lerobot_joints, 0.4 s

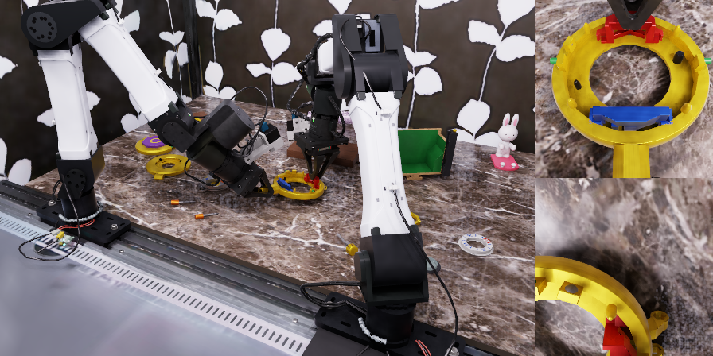R joints 35 128 104 -66 -6 -25, 340 -41 42, -8 9 -99, 86 -49 -11, 13. L joints -59 90 32 12 -22 -21, 232 25 38, 63 -36 -69, -50 -87 0, 21. Camera -500 -400 527, 76 44 -48, 49 -87 -1
{"right_j1.pos": 35.3, "right_j2.pos": 128.3, "right_j3.pos": 104.0, "right_j4.pos": -65.9, "right_j5.pos": -6.5, "right_j6.pos": -25.2, "right_grip.pos": 14, "left_j1.pos": -59.4, "left_j2.pos": 89.7, "left_j3.pos": 32.0, "left_j4.pos": 11.7, "left_j5.pos": -21.7, "left_j6.pos": -21.2, "left_grip.pos": 22}

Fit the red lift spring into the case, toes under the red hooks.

{"right_j1.pos": 34.4, "right_j2.pos": 128.1, "right_j3.pos": 103.4, "right_j4.pos": -64.7, "right_j5.pos": -6.3, "right_j6.pos": -26.0, "right_grip.pos": 0, "left_j1.pos": -59.4, "left_j2.pos": 89.7, "left_j3.pos": 32.1, "left_j4.pos": 11.7, "left_j5.pos": -21.7, "left_j6.pos": -21.2, "left_grip.pos": 7}
